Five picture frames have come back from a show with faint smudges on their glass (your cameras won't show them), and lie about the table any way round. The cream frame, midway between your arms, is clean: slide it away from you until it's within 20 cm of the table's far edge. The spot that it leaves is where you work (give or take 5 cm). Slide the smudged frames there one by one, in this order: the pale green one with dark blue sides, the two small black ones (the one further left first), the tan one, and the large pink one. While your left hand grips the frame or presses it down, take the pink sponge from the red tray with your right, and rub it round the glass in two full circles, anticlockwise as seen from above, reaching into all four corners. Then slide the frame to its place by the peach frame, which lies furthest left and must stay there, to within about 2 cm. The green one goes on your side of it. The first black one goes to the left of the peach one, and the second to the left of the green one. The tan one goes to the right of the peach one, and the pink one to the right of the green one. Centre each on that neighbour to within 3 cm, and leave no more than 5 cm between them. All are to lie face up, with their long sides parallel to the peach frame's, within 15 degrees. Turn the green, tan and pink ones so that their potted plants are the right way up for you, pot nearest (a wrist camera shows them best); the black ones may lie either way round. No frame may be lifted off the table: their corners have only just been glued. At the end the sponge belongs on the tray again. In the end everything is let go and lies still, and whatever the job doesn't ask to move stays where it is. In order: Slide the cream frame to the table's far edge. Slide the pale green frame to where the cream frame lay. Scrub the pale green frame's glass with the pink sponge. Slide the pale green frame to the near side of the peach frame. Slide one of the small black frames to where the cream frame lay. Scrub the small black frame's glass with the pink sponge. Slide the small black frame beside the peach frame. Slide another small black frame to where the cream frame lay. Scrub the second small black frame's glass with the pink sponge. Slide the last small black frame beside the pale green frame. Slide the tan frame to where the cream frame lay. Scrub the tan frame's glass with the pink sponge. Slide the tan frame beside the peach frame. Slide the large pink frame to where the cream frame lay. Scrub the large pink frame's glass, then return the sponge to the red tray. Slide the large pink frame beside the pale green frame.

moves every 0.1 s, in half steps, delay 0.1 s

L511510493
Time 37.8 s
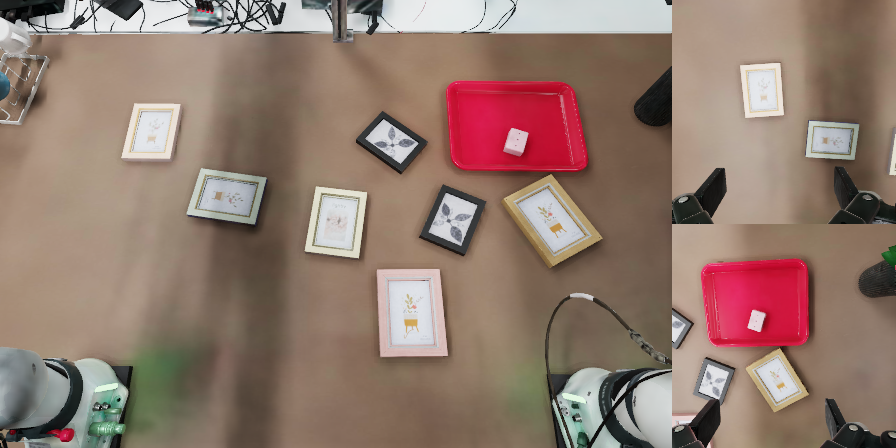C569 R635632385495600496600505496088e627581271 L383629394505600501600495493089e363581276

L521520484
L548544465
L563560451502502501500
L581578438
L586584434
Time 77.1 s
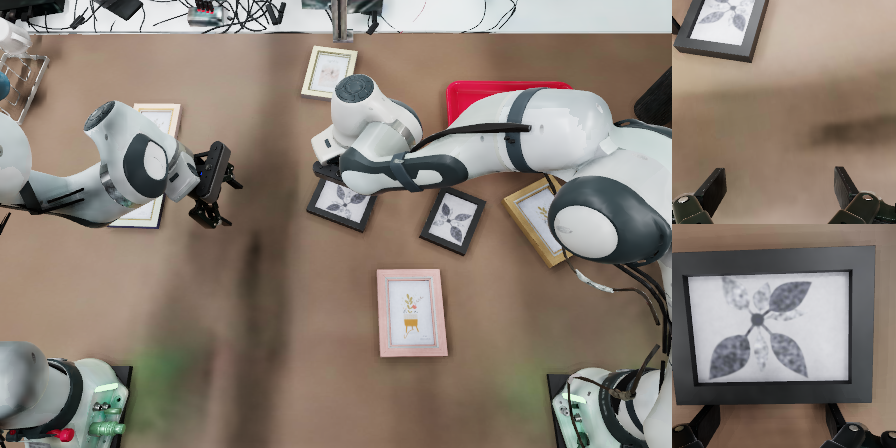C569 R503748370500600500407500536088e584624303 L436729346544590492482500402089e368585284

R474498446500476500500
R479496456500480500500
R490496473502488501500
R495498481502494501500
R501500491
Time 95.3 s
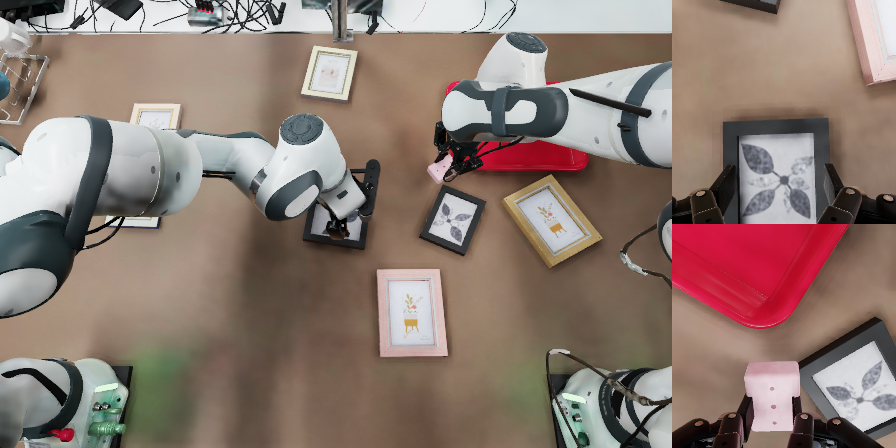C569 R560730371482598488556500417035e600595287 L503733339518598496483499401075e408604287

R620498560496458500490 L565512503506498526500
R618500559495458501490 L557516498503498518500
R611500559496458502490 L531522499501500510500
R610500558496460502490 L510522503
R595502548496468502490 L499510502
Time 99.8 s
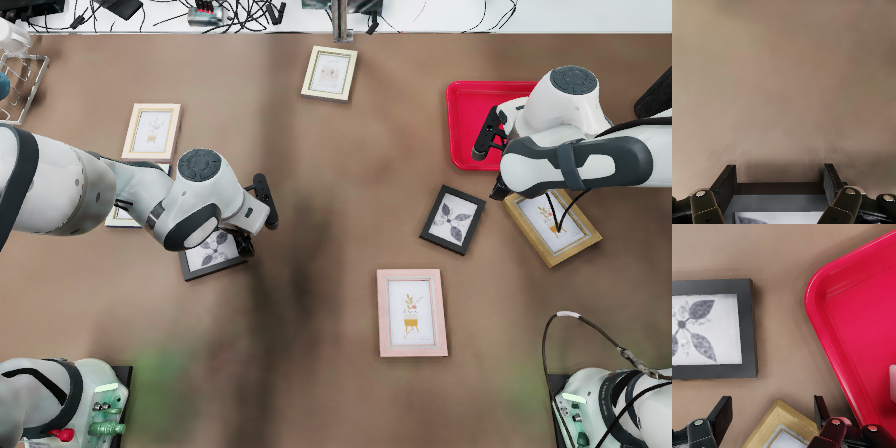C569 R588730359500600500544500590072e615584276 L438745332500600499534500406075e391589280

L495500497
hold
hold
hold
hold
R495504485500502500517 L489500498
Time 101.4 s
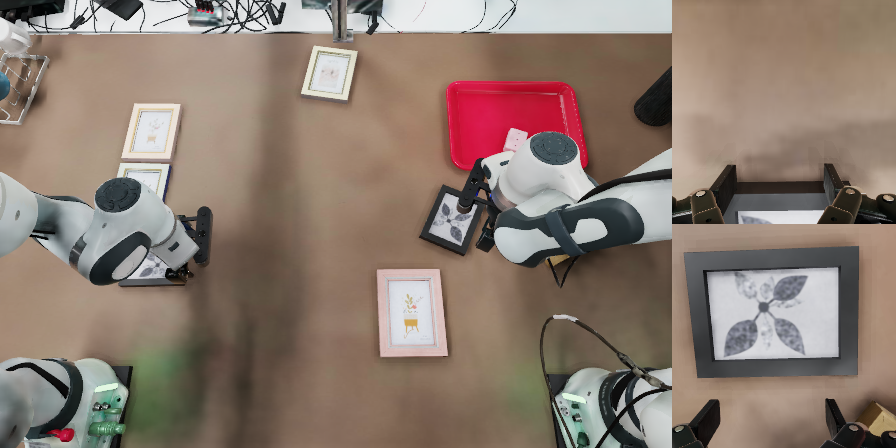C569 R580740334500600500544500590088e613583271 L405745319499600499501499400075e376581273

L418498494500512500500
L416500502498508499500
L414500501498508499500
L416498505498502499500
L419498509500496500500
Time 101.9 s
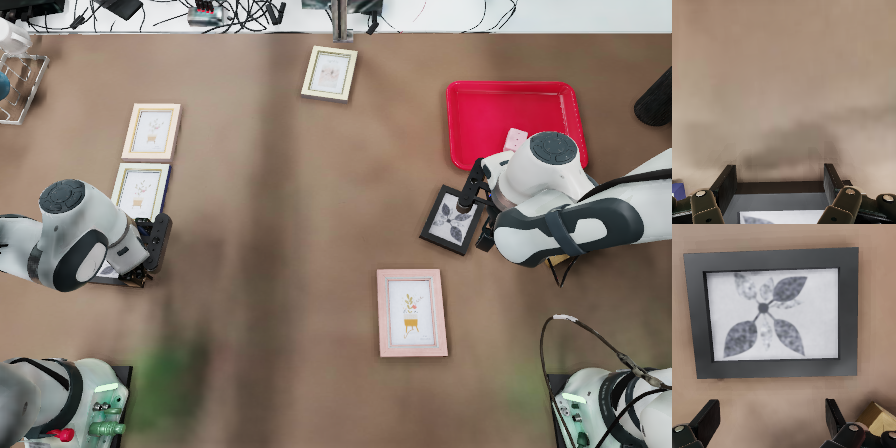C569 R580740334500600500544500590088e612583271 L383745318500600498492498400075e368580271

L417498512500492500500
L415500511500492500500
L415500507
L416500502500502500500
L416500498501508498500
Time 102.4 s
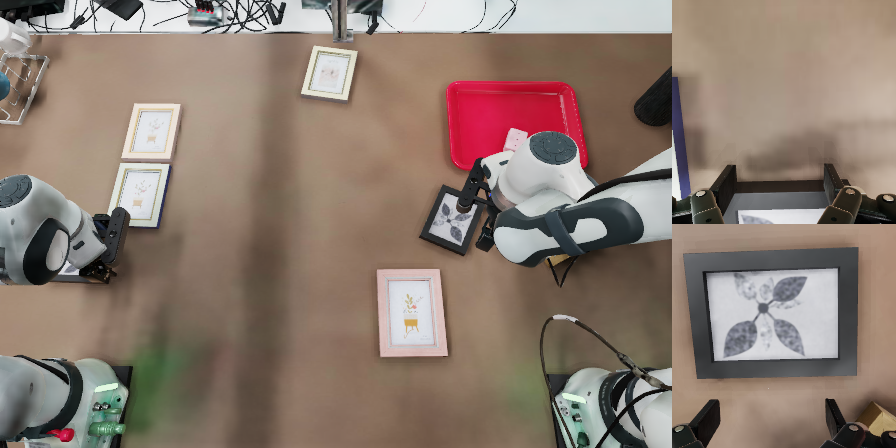C569 R580740334500600500544500590088e612583271 L361745320500600498497498400075e361579271

L415500495501512498500
L417500503501504498500
L419502513500496500500
L417502519500486500500
L416502521500478500500
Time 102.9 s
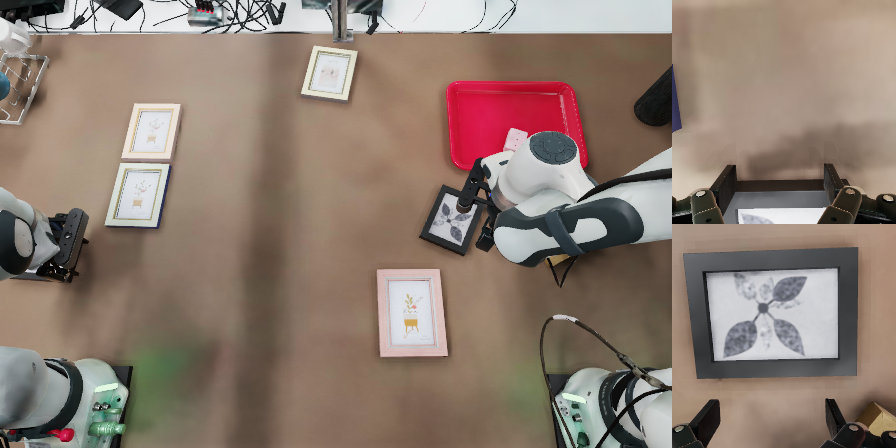C569 R580740334500600500544500590088e612583271 L339745321500600499496499400075e355580272

L419502520500474500500
L420502519500470500500
L424504516500466500500
L428502514500466500500
L440502507500474500500
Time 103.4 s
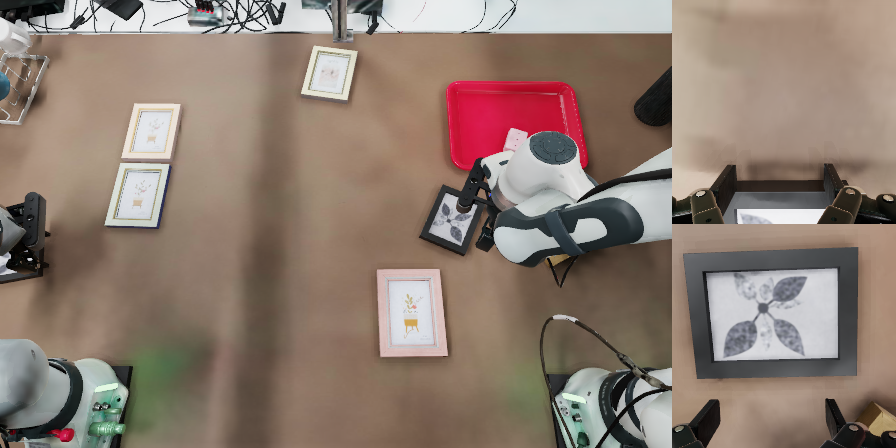C569 R580740334500600500544500590088e612583271 L317745326500600500524500403075e350582277

L450502503500480500500
L469502498500486500500
L481502501498492499500
L493502500
L497500501
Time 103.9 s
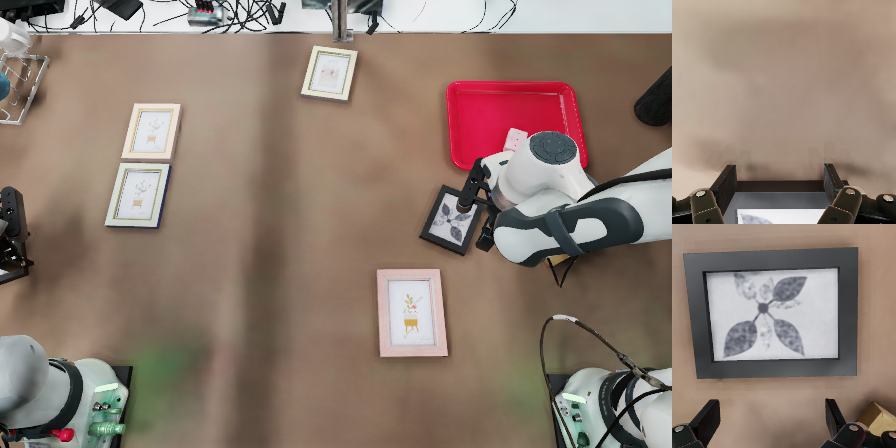C569 R580740334500600500544500590088e612583271 L308745326500600500537500407075e347584279

hold
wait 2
L503488502
L510474503
L504462500
L496460495
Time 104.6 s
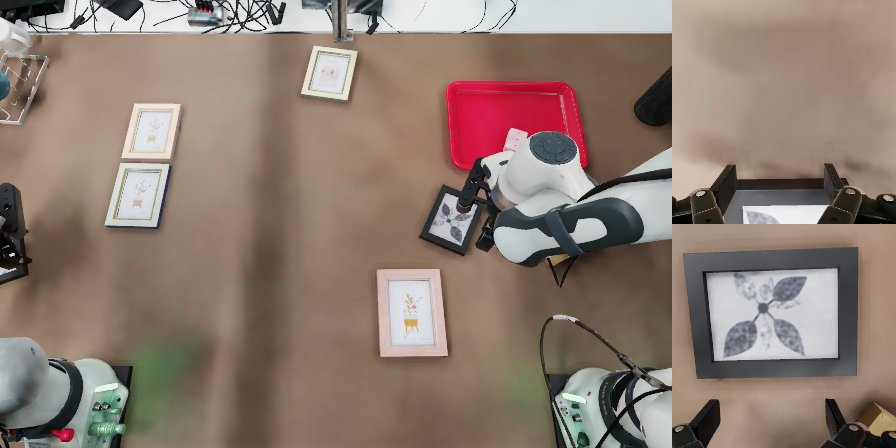C569 R580740334500600500544500590088e612583271 L309742327500600500537499407075e347582277

L458476481
L431492472
L395504458
L381502457
L381500457500502500500
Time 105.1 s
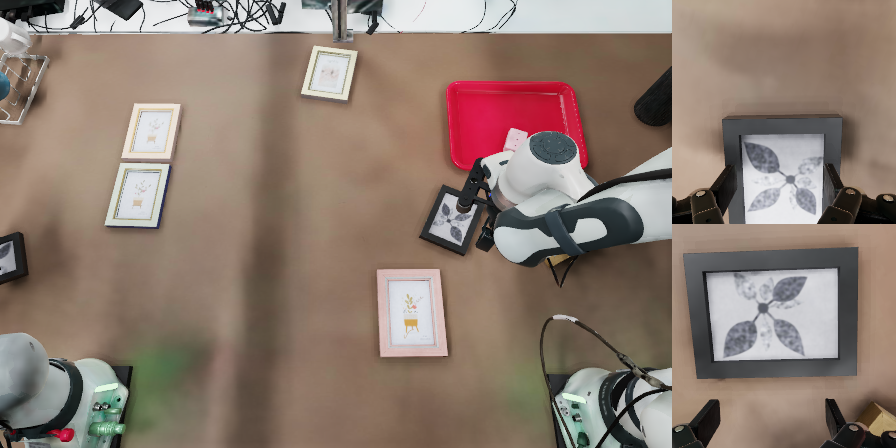C569 R580740334500600500544500590088e612583271 L292738320500600499538500407075e344581272

L389500460
L414504469
L429504475
L456502489
L472502493
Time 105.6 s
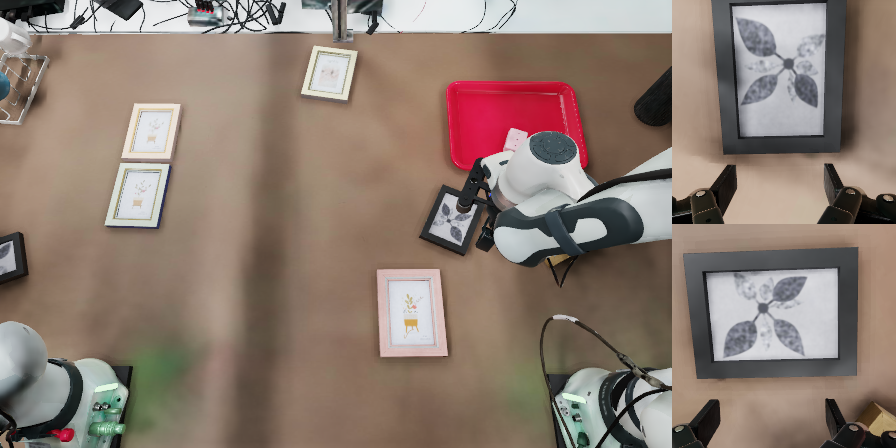C569 R580740334500600500544500590088e612583271 L267738310499600499537499407075e336585275

L491502499
L497504501
hold
hold
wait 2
L499510502
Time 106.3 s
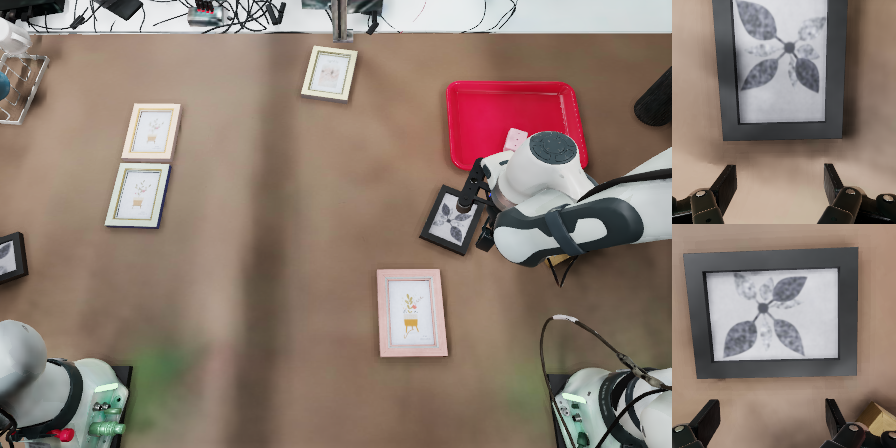C569 R580740334500600500544500590088e612583271 L265738309500600499537499407075e334586276

L500518500
L500528500
L500532500
L507524504
L515516506
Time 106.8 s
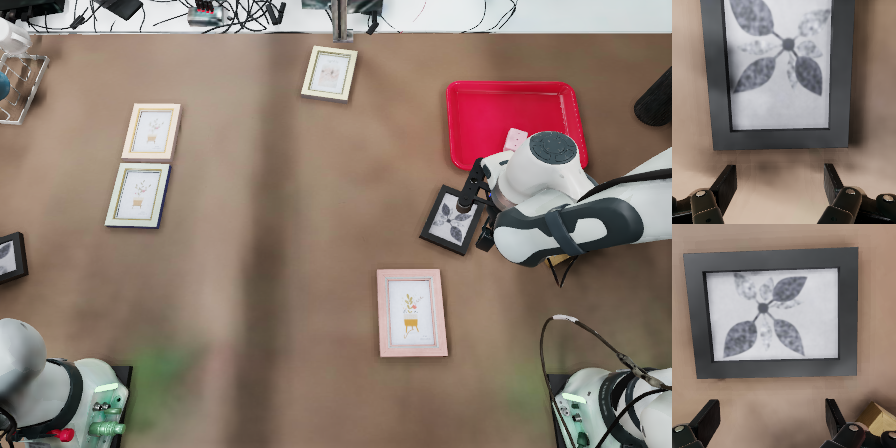C569 R580740334500600500544500590088e612583271 L266744309500600499537499407075e332588279

L524506507502498501500
L527504502502492501500
L545500505500482500500
L562498508500474500500
L577496514500468500500
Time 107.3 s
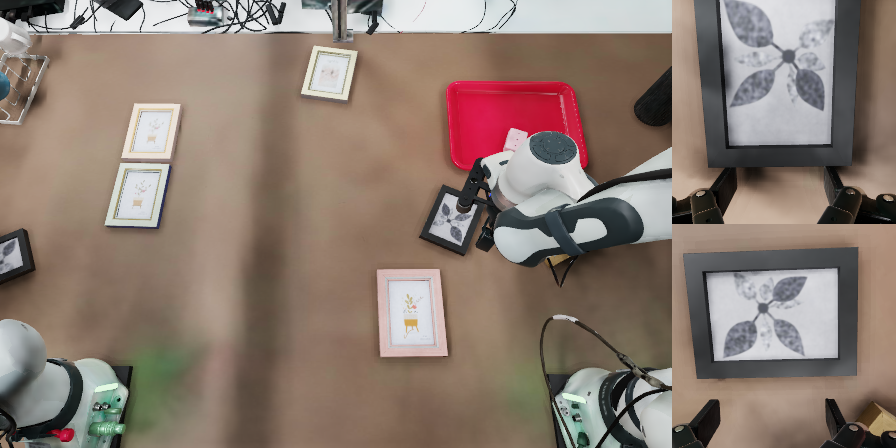C569 R580740334500600500544500590088e612583271 L274746311501600500546499411075e334588280

L579498515500464500500
L578498524499464502500
L577498530501466503500
L574498536501468503500
L570498538500468500500
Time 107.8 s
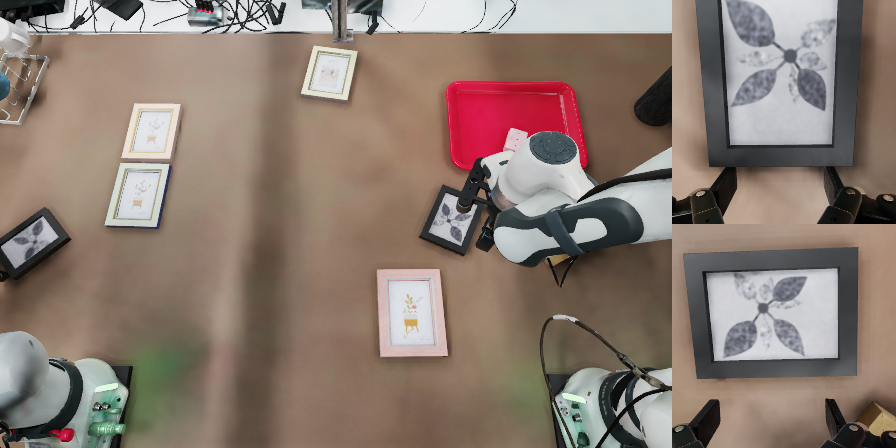C569 R580740334500600500544500590088e612583271 L294746317500600500572500430075e343585280

L568498546500468500500
L566498549500468500500
L561498554500468500500
L557498558500470500500
L500500500500500500500
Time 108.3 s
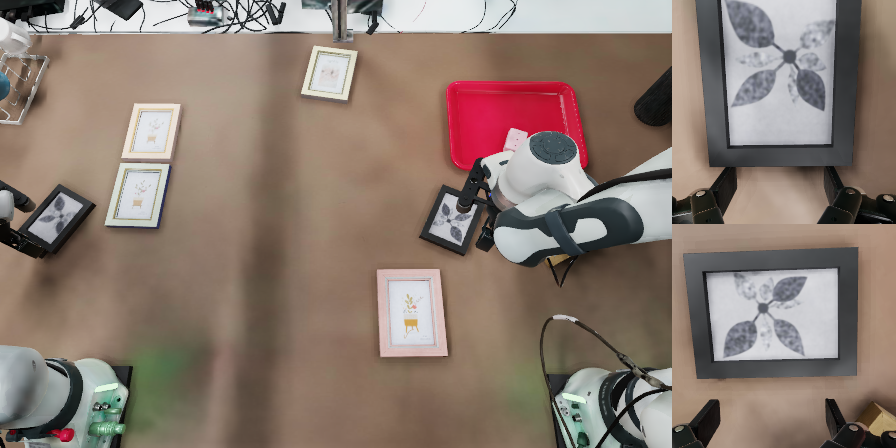C569 R580740334500600500544500590088e612583271 L309746327500600500587500451075e350584282

L500500500500500500500
L504502500
L493502489
hold
hold
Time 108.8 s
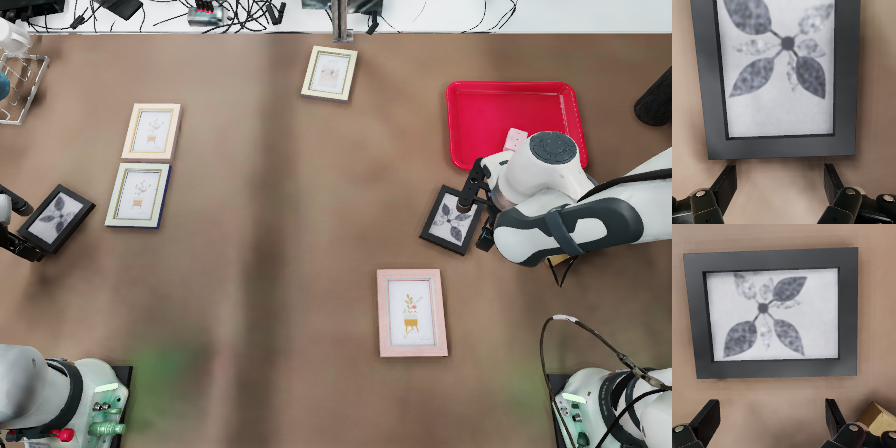C569 R580740334500600500544500590088e612583271 L308746327500600499587500450075e349585282

hold
L508498509500498500500
L514496515502496501500
L527496529502488501500
L535496536500480500500
L549496560500478500500
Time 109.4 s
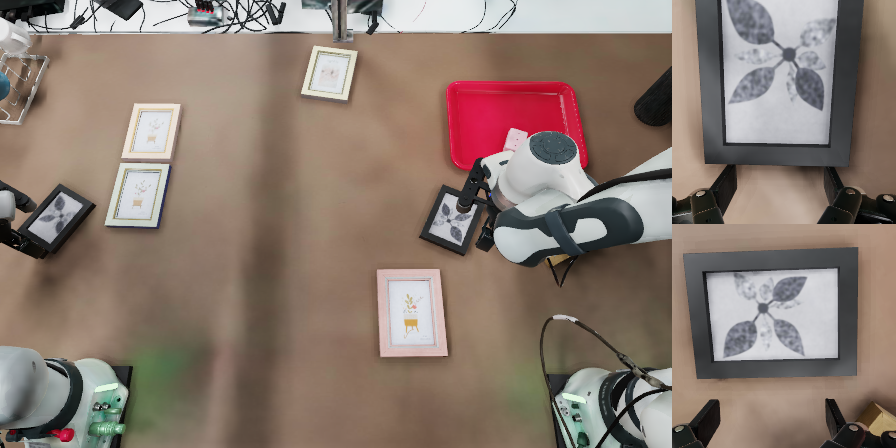C569 R580740334500600500544500590088e612583271 L310746328499600499589500454075e350584282

L500500500500500500500
L500500500500500500500
L466504460499490502500
L506494513
L515502511
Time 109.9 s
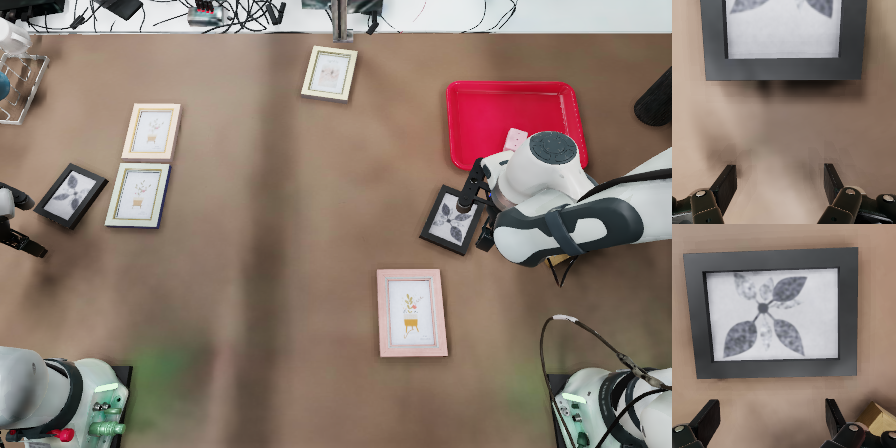C569 R580740334500600500544500590088e612583271 L310745329499600500592501460075e351584282

L494502494
L494498499
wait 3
L504500505
L506500510
L508500514499502497500
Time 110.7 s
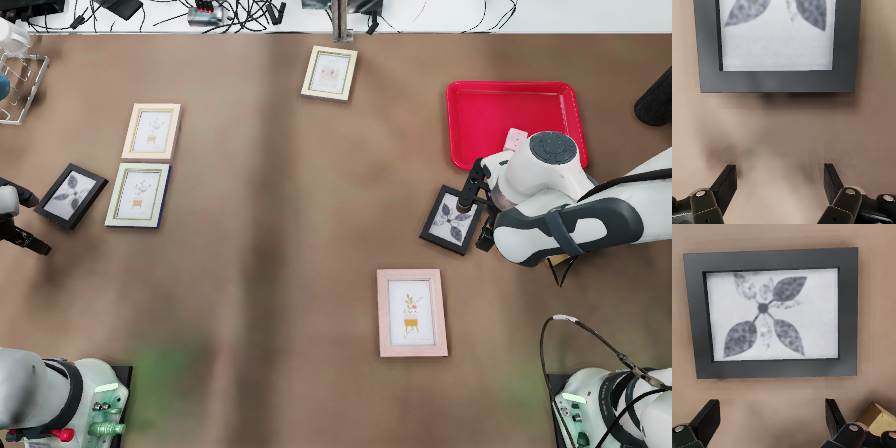C569 R580740334500600500544500590088e612583271 L311745330499600500592501460075e351584283

L504502509
L502502508
L504502509
L508502514
L507502516
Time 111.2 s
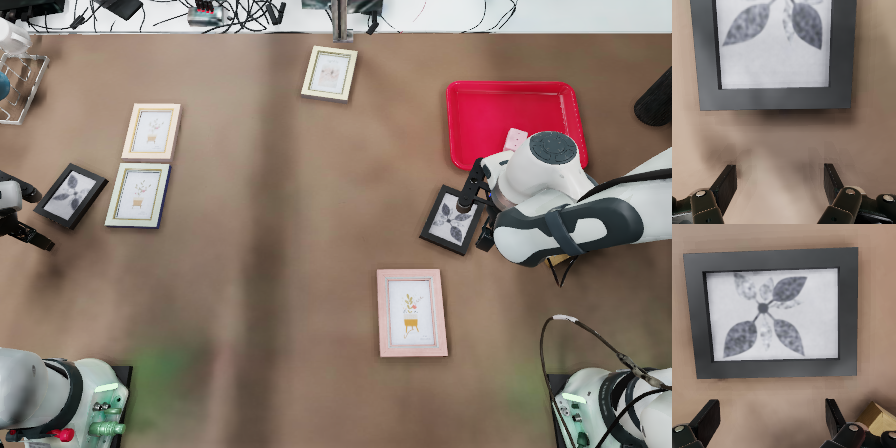C569 R580740334500600500544500590088e612583271 L313745332500600499591500459075e352585283

L505502512
L506502510
L506502510
L508502514
L505502515
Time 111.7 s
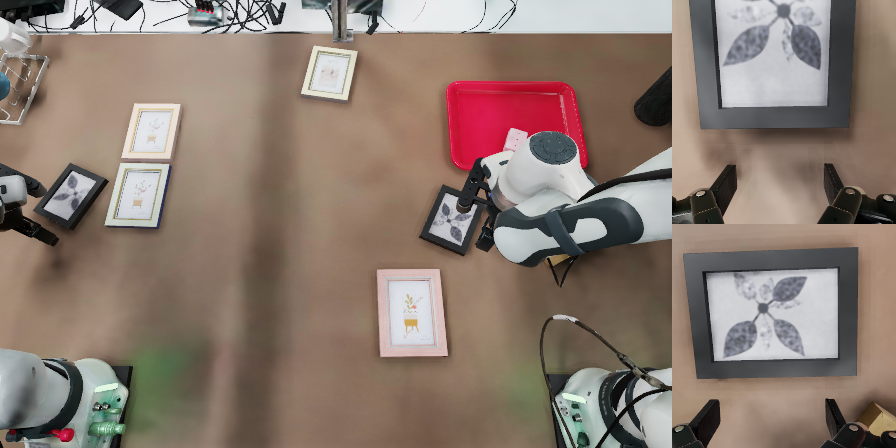C569 R580740334500600500544500590088e612583271 L315745336500600499591500459075e352585285

L505502512500502500500
L506502510
L507502511
L506500513
L505502515
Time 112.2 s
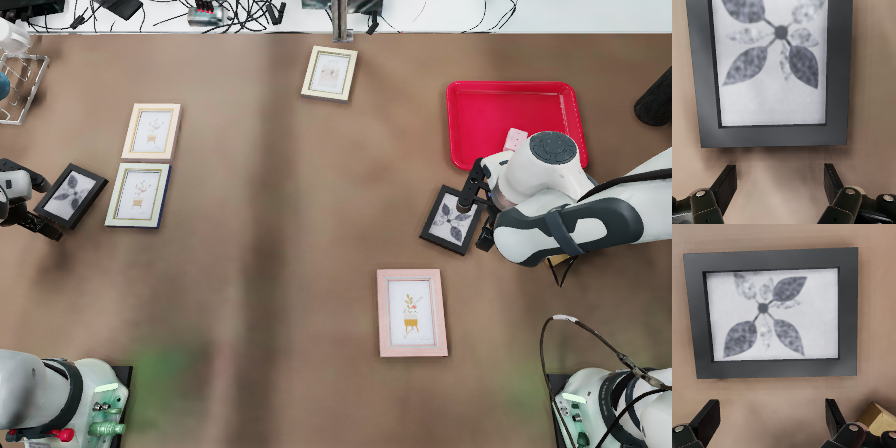C569 R580740334500600500544500590088e612583271 L316746339500600500591500458075e353586286

L505502512
L506502510
L507500511
L506502513500502500500
L505502515
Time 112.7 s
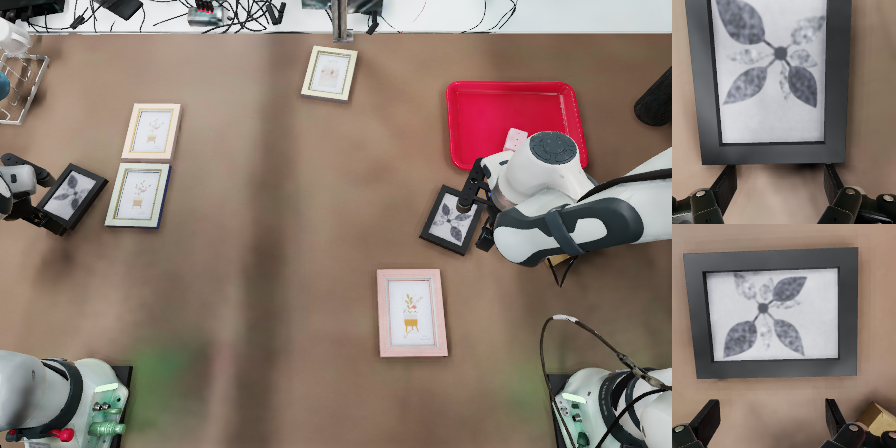C569 R580740334500600500544500590088e612583271 L318745342500600500591500458075e354586287

L503502511
L506500510500496500500
L510502510500494500500
L512502511500492500500
L510502510500492500500
